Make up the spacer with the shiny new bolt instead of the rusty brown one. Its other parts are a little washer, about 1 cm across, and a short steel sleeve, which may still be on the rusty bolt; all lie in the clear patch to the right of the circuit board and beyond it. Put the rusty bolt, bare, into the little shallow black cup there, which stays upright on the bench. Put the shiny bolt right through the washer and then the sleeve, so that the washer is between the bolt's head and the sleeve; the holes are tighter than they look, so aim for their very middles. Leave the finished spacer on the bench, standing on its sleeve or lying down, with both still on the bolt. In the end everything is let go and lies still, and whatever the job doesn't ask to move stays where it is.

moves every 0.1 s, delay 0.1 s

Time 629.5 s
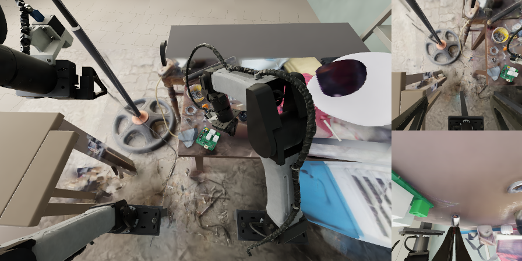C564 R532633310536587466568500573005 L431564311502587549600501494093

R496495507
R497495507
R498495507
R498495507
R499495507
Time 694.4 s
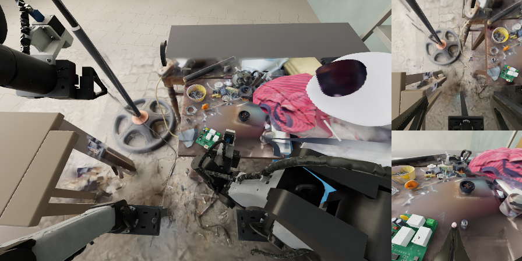C564 R527629304534530589594492467002 L431564311502587549600501494093

R499490505510505504500
R500492504508504503500
R500491503507504502500
R500489503506504502500
R500488503506504501500
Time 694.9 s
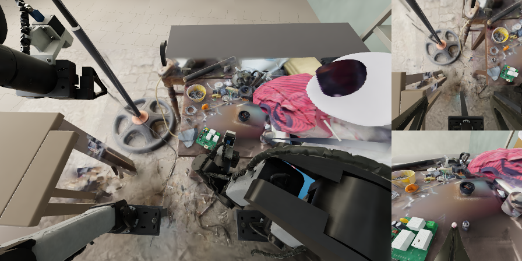C564 R527629305534526590594496466002 L431564311502587549600501494093

R500489503506504501500
R500489503506504501500
R500491503505503501500
R499493502503502501500
R499496501
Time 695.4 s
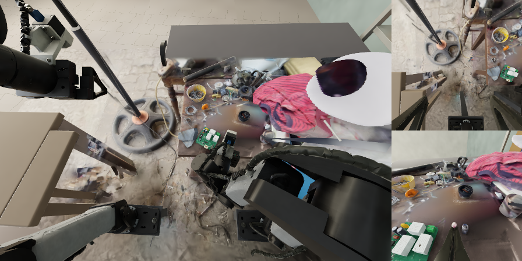C564 R527627305536523590593498463002 L431564311502587549600501494093

R499498501
hold
hold
hold
R505502501
R509503502
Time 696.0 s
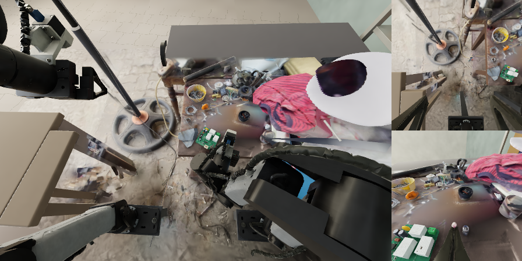C564 R527627306537522590593498462002 L431564311502587549600501494093

R509503502
R510505502
R508506503
R509507503
R507506502
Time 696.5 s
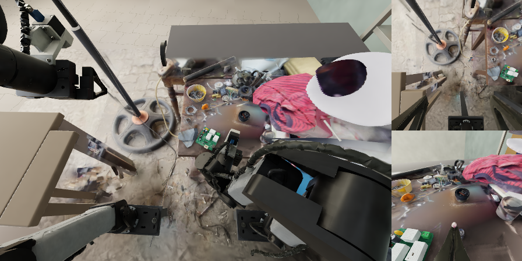C564 R530626306538521590592499461002 L431564311502587549600501494093

R506506502
R506506502499497501500
R506506502
R504505502
R500503502499497502500
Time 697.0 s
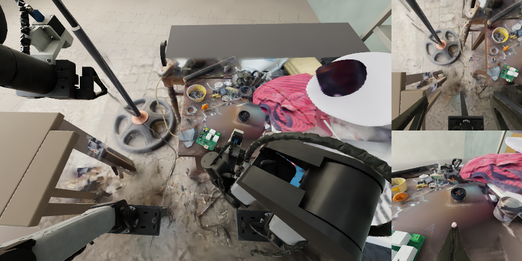C564 R534628307539521590592498461002 L431564311502587549600501494093

R500503501499497501500
R500504500
R501504500
R501504500
R500503500
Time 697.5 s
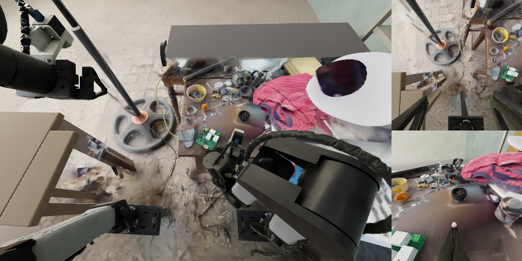C564 R534628307537522590593499463002 L431564311502587549600501494093

hold
hold
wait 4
R500501499
hold
hold
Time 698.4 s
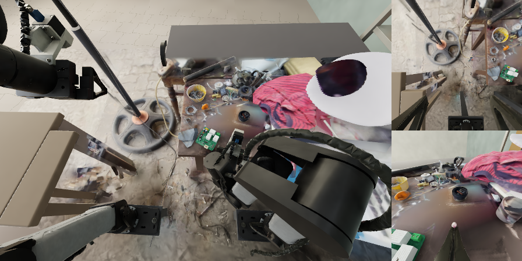C564 R533629307536522591593499464002 L431564311502587549600501494093

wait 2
R500502500
R500504500
R500506500
R500504500
R499503500502501502500
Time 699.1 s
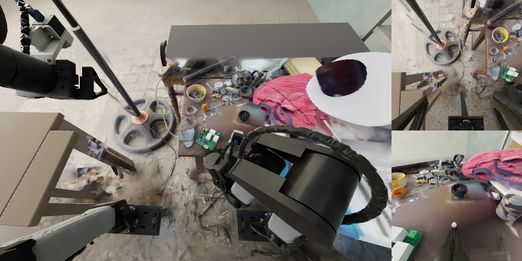C564 R534631307536523590593497463002 L431564311502587549600501494093

R498505500
R498505500
R498504500
R498504500
R498505500
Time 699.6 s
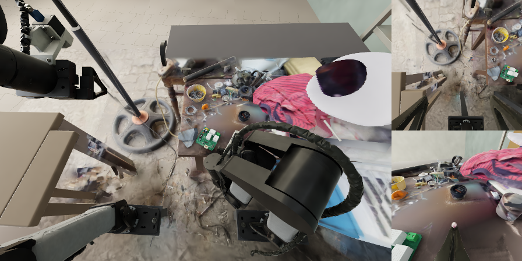C564 R534631307538521590592500462002 L431564311502587549600501494093

R498505500
R498505500
R498504500
R498504499
R498504499
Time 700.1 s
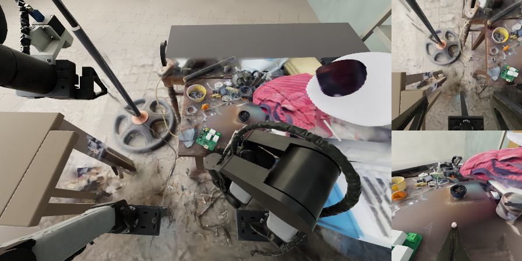C564 R534631307538521590592500461002 L431564311502587549600501494093

R498504499
R498504499
R499503499
R499503500
R499503500
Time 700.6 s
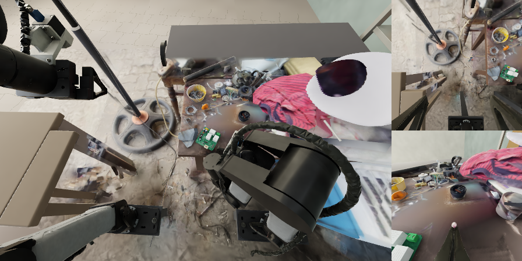C564 R534631307538521590592501461002 L431564311502587549600501494093

R499503500
R499503500
R499502500
R499502500
R499502500
R499502500
R499502500
R499502500
R499501499
R499499499
R499498499
R499496499
R499495499
R500492500
R501493500502501501500
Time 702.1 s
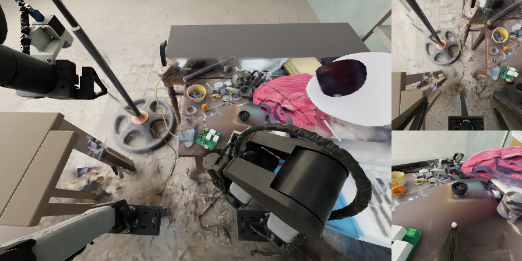C564 R534632307537523590593497463002 L431564311502587549600501494093

R501492500503502502500
R501492500503502502500
R501492500503502502500
R501493501503502502500
R501493501503501502500
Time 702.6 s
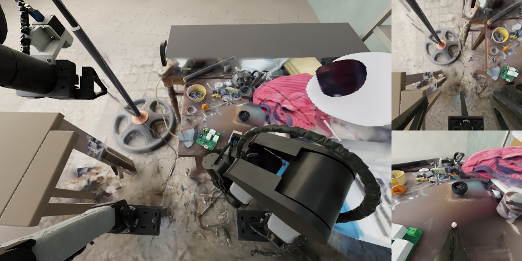C564 R533632306536524590593496464002 L431564311502587549600501494093

R501493501503501502500
R501494501503501502500
R501494501503502502500
R500494502503502502500
R500494502503502502500
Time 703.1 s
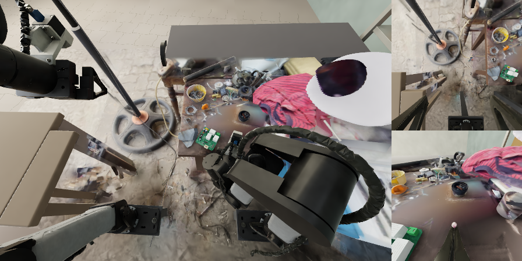C564 R533632306536524590593496464002 L431564311502587549600501494093

R501495501503502501500
R501496501
R501497501
R501498501
hold
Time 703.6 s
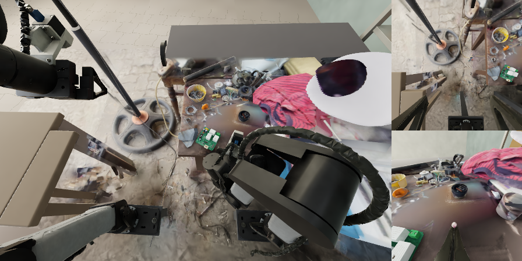C564 R533631307537523590593499463002 L431564311502587549600501494093

hold
hold
R500502500
R500503499
R500502499
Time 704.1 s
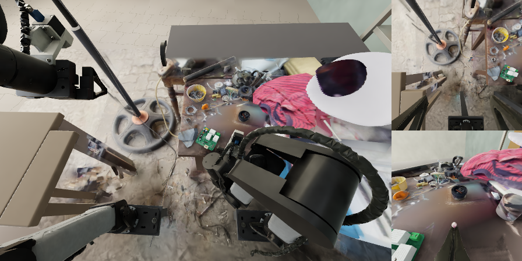C564 R533630307537522590592500462002 L431564311502587549600501494093

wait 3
R500502500
R500503500
R500504499
R500504500
R500503500
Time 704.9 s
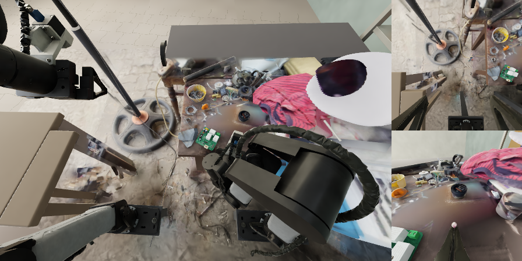C564 R534631307537523590593498462002 L431564311502587549600501494093

R500502501
hold
hold
hold
hold
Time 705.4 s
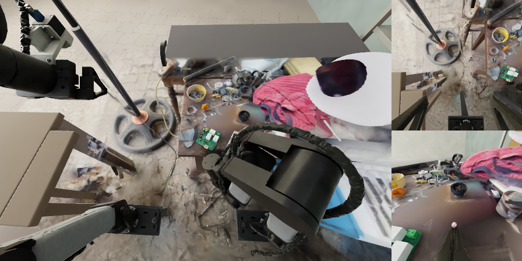C564 R534632307538522590592498462002 L431564311502587549600501494093

R499501500500499501520
R499501500500499501520
R500501500500499500513
hold
hold
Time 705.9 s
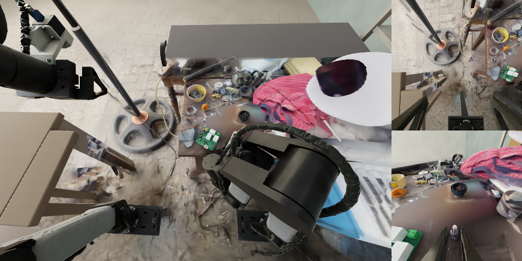C564 R534632307537522590592499462021 L431564311502587549600501494093

hold
hold
hold
hold
hold
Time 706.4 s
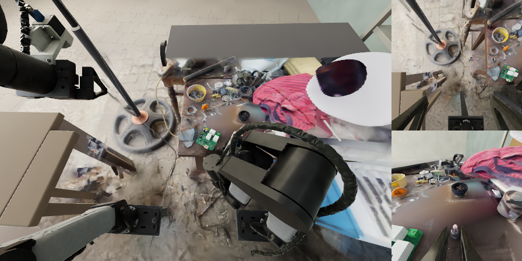C564 R533632307537522590593499463021 L431564311502587549600501494093

R497495494500501501500
R494489488501501502500
R492484481502502503500
R493482478503503503500
R498487476502505500500
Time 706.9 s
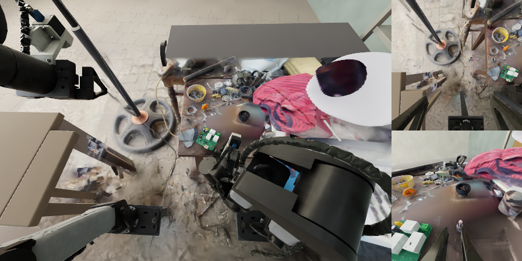C564 R530629303533522592594502466021 L431564311502587549600501494093

R501491477501505498500
R504492478500505496500
R506492479500505495500
R508492484501505495500
R508491486502505495500
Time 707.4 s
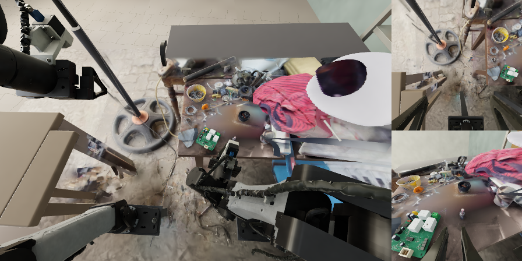C564 R526626296533524591594503465021 L431564311502587549600501494093

R509491487502504496500
R506488488503503497500
R506489490503503497500
R506488491503503496500
R504488491503502496500
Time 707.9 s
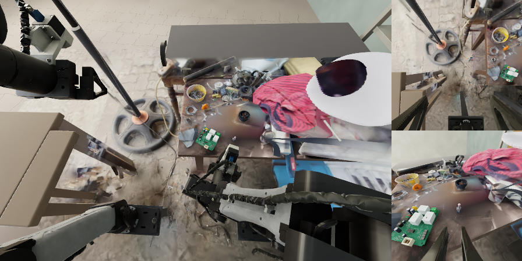C564 R526626292535525590593502463021 L431564311502587549600501494093

R504488490503501495500
R504489492503501495500
R505489495503501495500
R505490497503501495500
R504490498504500496500
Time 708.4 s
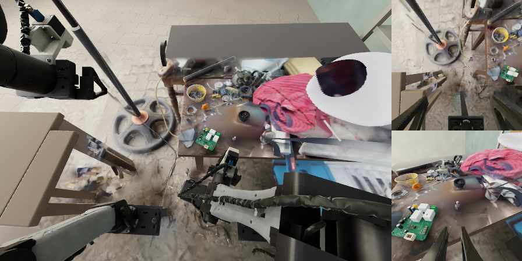C564 R526625290537526589592502462021 L431564311502587549600501494093

R503490499504500496500
R502490500503500496500
R501491500503500496500
R501494500502499496500
R501497500501499497500
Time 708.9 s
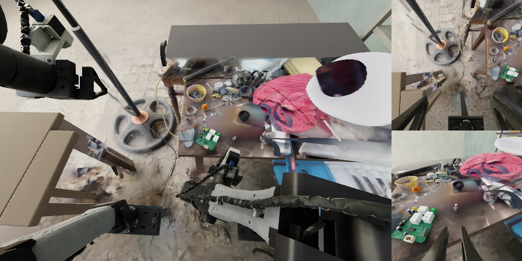C564 R526623289538523590592501461021 L431564311502587549600501494093

R502499500
hold
hold
hold
hold
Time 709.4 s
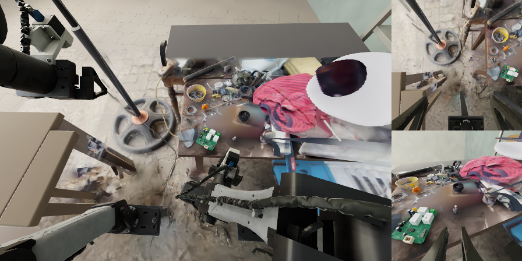C564 R527623289538521590592499462021 L431564311502587549600501494093

hold
hold
hold
hold
hold
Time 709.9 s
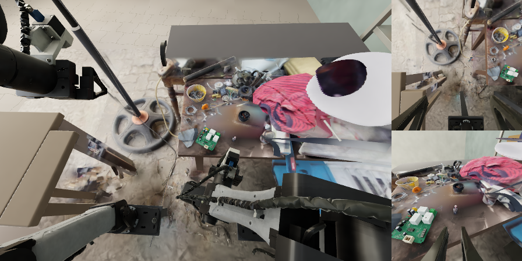C564 R526623289537521590593499462021 L431564311502587549600501494093

hold
hold
hold
hold
hold
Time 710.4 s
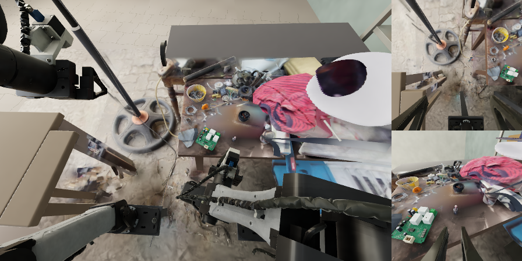C564 R526623289537521590593500462021 L431564311502587549600501494093

hold
hold
hold
hold
hold
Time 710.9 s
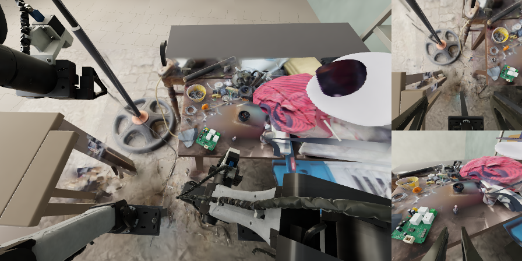C564 R526623289537521590593500462021 L431564311502587549600501494093

hold
hold
